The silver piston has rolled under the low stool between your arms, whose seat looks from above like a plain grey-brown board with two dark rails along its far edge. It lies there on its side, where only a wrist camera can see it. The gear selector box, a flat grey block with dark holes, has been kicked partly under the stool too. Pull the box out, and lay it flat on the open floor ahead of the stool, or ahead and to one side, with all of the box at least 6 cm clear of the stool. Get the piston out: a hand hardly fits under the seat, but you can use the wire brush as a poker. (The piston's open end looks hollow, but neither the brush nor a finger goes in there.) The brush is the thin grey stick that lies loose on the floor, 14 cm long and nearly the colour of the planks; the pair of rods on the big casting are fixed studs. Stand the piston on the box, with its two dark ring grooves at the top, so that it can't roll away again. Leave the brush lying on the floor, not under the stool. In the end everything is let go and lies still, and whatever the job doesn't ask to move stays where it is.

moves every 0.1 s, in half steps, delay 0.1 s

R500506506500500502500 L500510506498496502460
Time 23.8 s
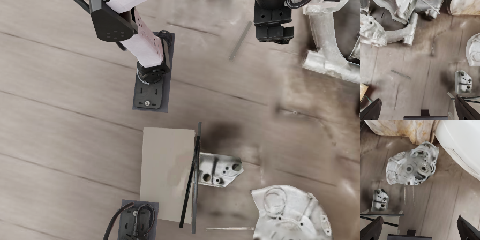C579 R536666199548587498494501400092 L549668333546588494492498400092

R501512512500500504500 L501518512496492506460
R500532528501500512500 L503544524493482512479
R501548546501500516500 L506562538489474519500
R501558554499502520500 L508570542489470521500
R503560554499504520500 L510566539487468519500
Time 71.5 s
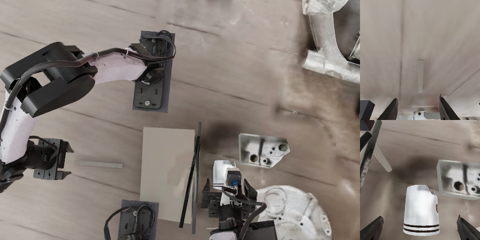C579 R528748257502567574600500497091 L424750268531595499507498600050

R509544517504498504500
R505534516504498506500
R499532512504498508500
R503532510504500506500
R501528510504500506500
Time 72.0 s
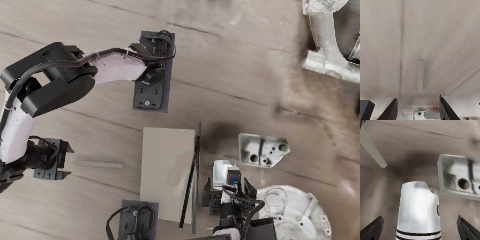C579 R530756258502567575600499498091 L424750268531595499507498600050

R499526510504500506500
R498524508504498506500
R492526508502498508500
R494524508504498508500
R498518508504500506500
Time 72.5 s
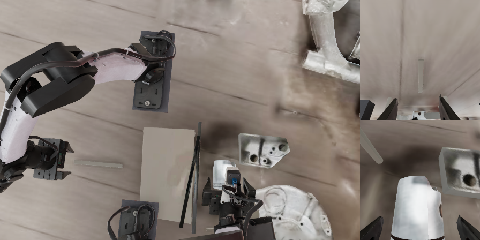C579 R530760259502567575600500498091 L424750268531595499507498600050

R498520508504500506500
R500520508504500504500
R496518506504500506500
R494512506502500508500
R494508506502498508500
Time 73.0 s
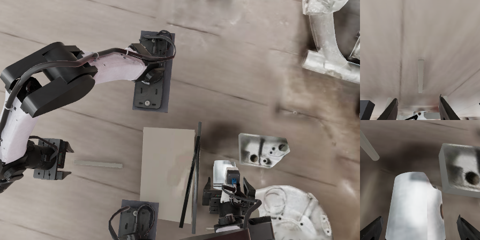C579 R530762259503566575600499498091 L424750268531595499507498600050

R496508506504498508493
R496508506504500506493
R496508508504500506486
R494508506502500508486
R492508506502498508486
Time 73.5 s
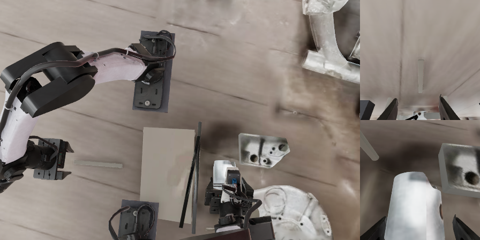C579 R530762259503566575600499498077 L424750268531595499507498600050

R494508506502498508486
R494508506502500506486
R498508506502500506486
R496508506502500506493
R496508506502500506493
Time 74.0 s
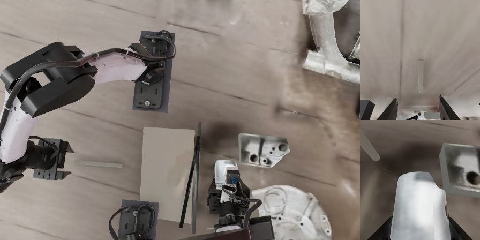C579 R530762259502566575600500498064 L424750268531595499507498600050

R496508506502500506493
R496508506502500506490
R496508506502500506490
R496508506502500506490
R496508504
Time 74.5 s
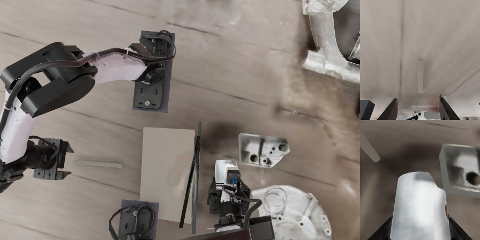C579 R530762259502566575600500497064 L424750268531595499507498600050

R496508504
R496508504
R496508502
R496496502496496502490
R496484502492496500490
R498454500482492495490
R502422498471490488490
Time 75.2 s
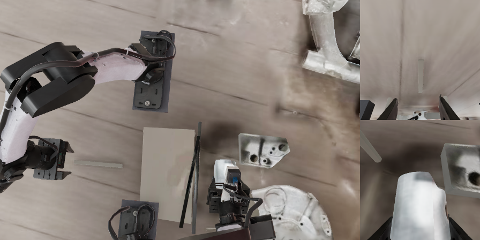C579 R528762259499568573600504498064 L424750268531595499507498600050

R524406505465486478490
R547404511462484470490
R553424515460482470490
R553440515456484471490
R553456517454484473490
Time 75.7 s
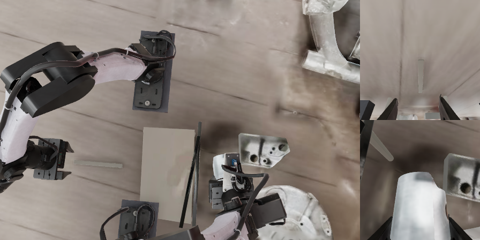C579 R529747261496586550599499510064 L424750268531595499507498600050

R557460517452486473490
R561464518452488473490
R559474519452490475490
R555482515451490477490
R553484513449490477490
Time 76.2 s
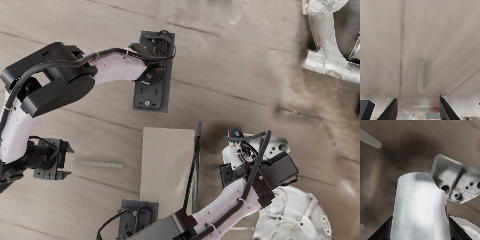C579 R536742266502598522597493525064 L424750268531595499507498600050

R559480515449490477490
R561478514450490475490
R561476514450488473490
R559474515448488473490
R559474515448488473490
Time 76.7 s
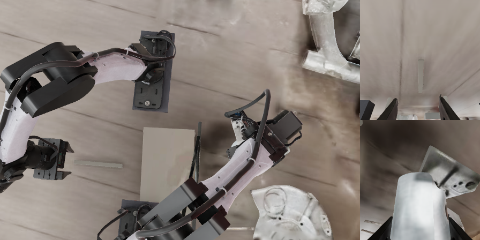C579 R543740272509599491593495538064 L424750268531595499507498600050

R563472514448488473490
R563474512448488471490
R563474514448486471490
R559484513448484471490
R557494511450484471490
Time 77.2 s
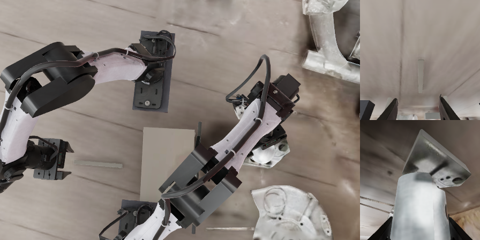C579 R550738276519591464588500547064 L424750268531595499507498600050

R546494503462488474490
R536498494475492477490
R527496490481494481490
R523498491485496483490
R520504493485496487490
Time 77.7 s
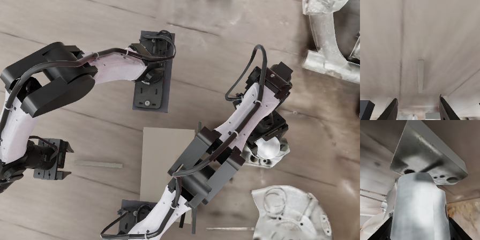C579 R554742278528582450586502552064 L424750268531595499507498600050

R518504495487496487490
R518500497489496487490
R518498497489496487490
R518500495489494489490
R518502495489494489490
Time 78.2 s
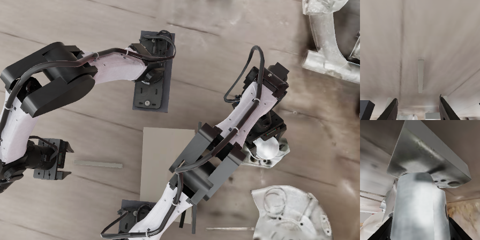C579 R554745278529580448585503552064 L424750268531595499507498600050

R516498493489496491490
R513494489490496493490
R512492491490496493490
R514490491489496491490
R514490491489496491490
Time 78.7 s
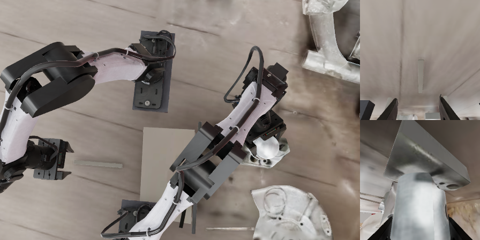C579 R554746278530580448585502552064 L424750268531595499507498600050

R514490491489496491490
R512490491492496492490
R512490491492496492490
R510492493492496492490
R510492493492496494490
R510492493494496494490
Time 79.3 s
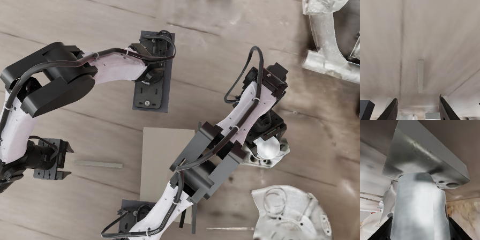C579 R555746278532579447585501553064 L424750268531595499507498600050

R510494493494498494490
R510492493494498494490
R510494493494498494490
R510492493494498494490
R510492493494498494490
R510492493494498494490
R510494493494498494490
R510492493494498494490
R508494494494498496490
R508494496496498496490
R506494496496498496490
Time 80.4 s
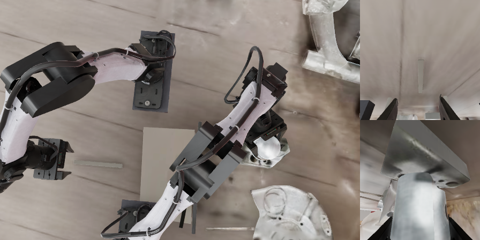C579 R555746277532578446585501553064 L424750268531595499507498600050

R506494496496498496490
R506494496496498496490
R506494496496498496490
R506500496494498496490
R504506498494498494490
R502508498494498496490
R502512500
R502514500
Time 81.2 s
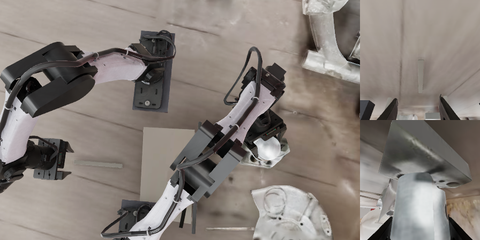C579 R555747277534576444584502554064 L424750268531595499507498600050

R502516500
R502518500
R500518498
R500522496
R498524496
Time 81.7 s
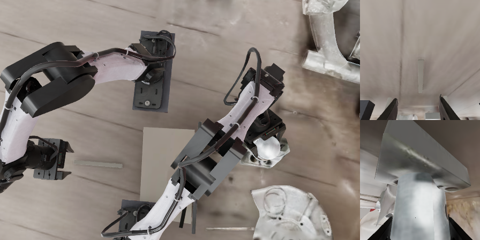C579 R556749278535576445584501554064 L424750268531595499507498600050

R496528494
R494532492
R500500500500500500490
R500500500
hold
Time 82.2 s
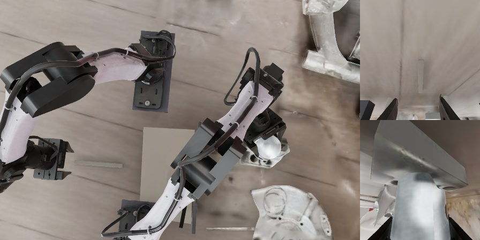C579 R557749278537575445584499555064 L424750268531595499507498600050

hold
R500502502502500500529
R500502502502500500529
R500502502502500500518
hold
hold
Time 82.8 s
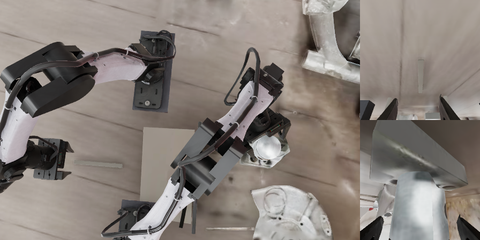C579 R557749278538574444584498555091 L424750268531595499507498600050

R498504500
R496496504504500504500
R492488506504500506500
R489468515511500509500
R483446523517500513500
R482424533523500517500
R480406541529500516500
R485410543531500514500
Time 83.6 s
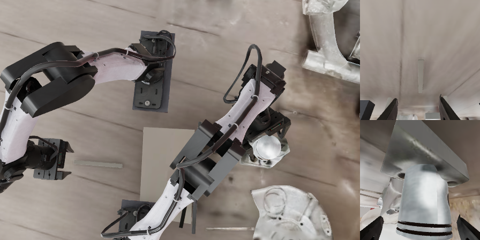C579 R555742279532578447584502554091 L424750268531595499507498600050

R482422539529500514500
R482444529523498513500
R483460523517498511500
R487468517515498509500
R491472517512498505500
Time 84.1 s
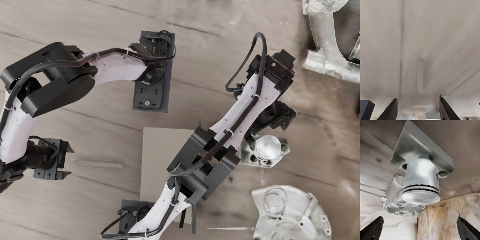C579 R554734283528584453585501553091 L424750268531595499507498600050

R491476513510498505500
R493474512510498503500
R493476512510498503500
R493476512510498503500
R493476512510498503500
R493476512510498503500
R493476510510498503500
R495476510508498502500
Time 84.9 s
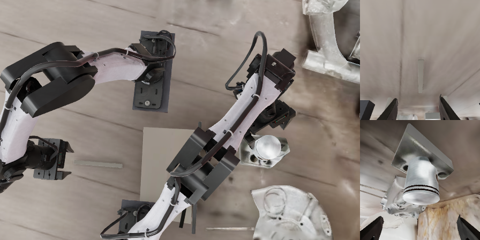C579 R553734284527585455585502553091 L424750268531595499507498600050

R496480506506498502500
R496490504
R496492502
R498492502
R498492502
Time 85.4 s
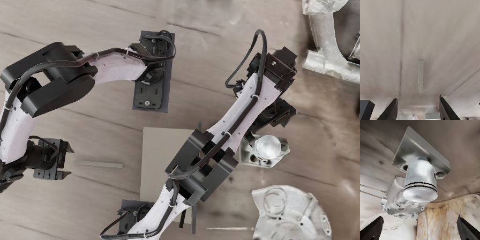C579 R553732285527586457584501554091 L424750268531595499507498600050

R498492502
R498492502
R498492502
R498492502
R500492502
R500494500
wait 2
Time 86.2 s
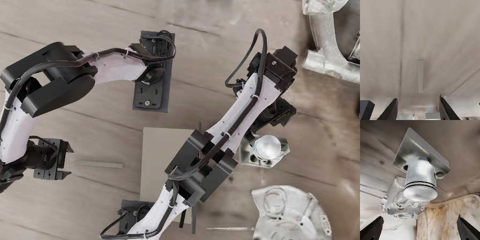C579 R553731285527587458584501554091 L424750268531595499507498600050

hold
hold
hold
hold
hold
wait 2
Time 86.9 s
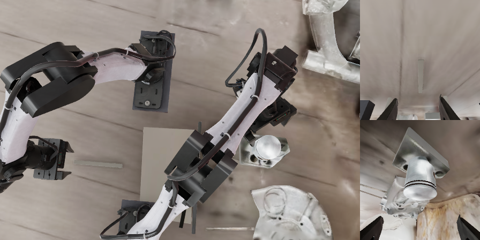C579 R553730285527587458584500554091 L424750268531595499507498600050

hold
hold
hold
hold
hold
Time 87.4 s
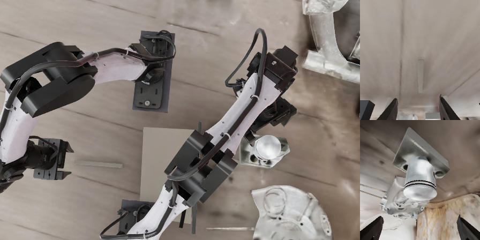C579 R553730285527587458584500554091 L424750268531595499507498600050

hold
hold
hold
hold
hold
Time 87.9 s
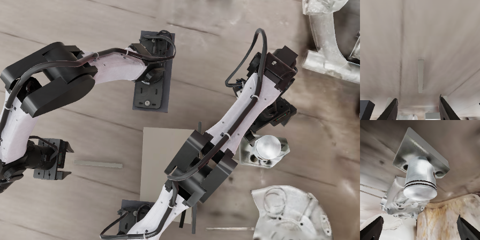C579 R553731285527587458584500554091 L424750268531595499507498600050

done
